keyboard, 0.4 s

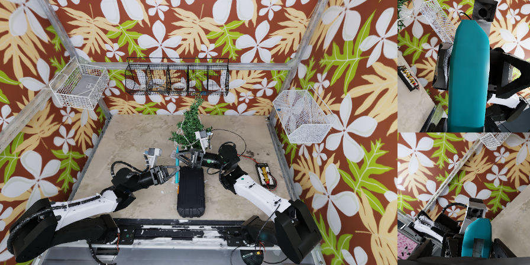R -76 569 365, -98 -12 15, 0 76 65, 64. L -86 611 328, 94 -20 27, -3 -85 -53, 32. Camera 890, 0 77 64, 100 0 0

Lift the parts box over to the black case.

R> d49 f9 s4 e2 l3 L> a45 f15 s4 q1 j5 x32
